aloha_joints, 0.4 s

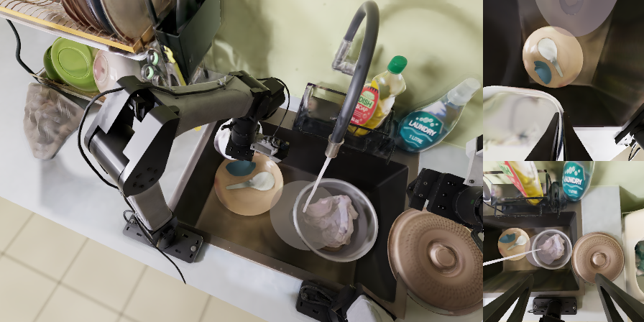R joints -18 63 74 -75 -8 -16, 233 -278 453, 46 0 -89, -1 -100 -1, 92. L joints -24 98 68 -63 1 60, 262 119 273, -6 2 -100, -99 -12 6, 7. Camera -38 4 907, 41 16 -90, 37 -93 1
[-0.412, 1.710, 1.188, -1.098, 0.018, 1.041, 0.07, -0.320, 1.092, 1.299, -1.310, -0.134, -0.271, 1.00]

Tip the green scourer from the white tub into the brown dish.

[-0.312, 1.649, 1.535, -1.258, 0.522, 0.941, 0.00, -0.320, 1.092, 1.299, -1.310, -0.134, -0.271, 1.00]
